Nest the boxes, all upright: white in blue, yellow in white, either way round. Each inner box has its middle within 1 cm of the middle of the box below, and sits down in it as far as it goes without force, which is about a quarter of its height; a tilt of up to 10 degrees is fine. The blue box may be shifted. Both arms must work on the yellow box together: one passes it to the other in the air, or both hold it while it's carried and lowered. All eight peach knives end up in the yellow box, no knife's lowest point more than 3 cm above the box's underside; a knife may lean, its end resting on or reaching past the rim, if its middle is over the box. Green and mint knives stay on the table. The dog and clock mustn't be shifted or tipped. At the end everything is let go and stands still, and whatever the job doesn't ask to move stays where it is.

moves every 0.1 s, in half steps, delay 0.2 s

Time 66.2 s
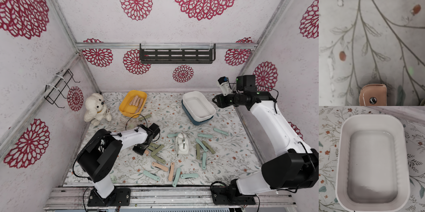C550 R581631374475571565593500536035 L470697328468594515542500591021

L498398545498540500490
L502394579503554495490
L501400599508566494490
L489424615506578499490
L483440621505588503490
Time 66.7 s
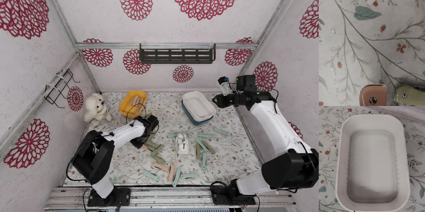C550 R581631374475571565593500536035 L469683335470594516557505582021

L483452632507594506490
L486460643508596508490
L491470648510596511490
L493470649512594511490
L492472652514588510490
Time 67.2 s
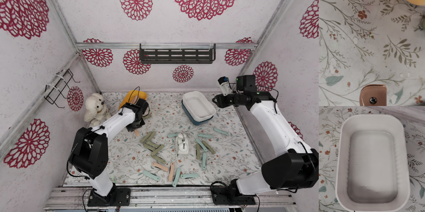C550 R581631374475571565593500536035 L462674356477593527587508548021

L489474656517580508490
L487482659517574508490
L486488661516570510490
L486490663518564510490
L486490663519560509490
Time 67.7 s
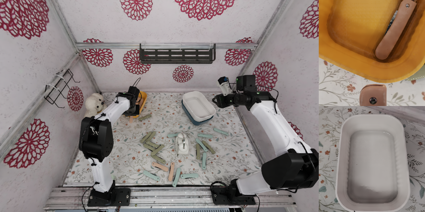C550 R581631374475571565593500536035 L455674381484592536599514506021

L485496649519550507490
L482502634519542507490
L482526594512532503490
L482542566506524501490
L484558533498516500490
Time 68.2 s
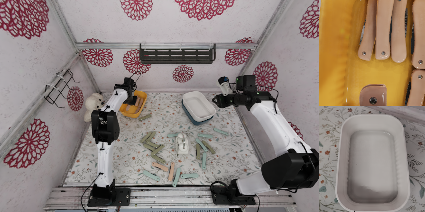C550 R581631374475571565593500536035 L449676406489589544596521482021

L486562517495510497490
L490550514497508495490
L494538515501506496490
L498524518505506495490
L502516519505506495490
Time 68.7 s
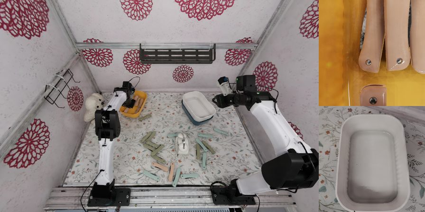C550 R581631374475571565593500536035 L443691409489593536594521474021

L504510519507506496490
L503508521507504496490
L503506521509504496490
L503504521509504496490
L503504521509504496490
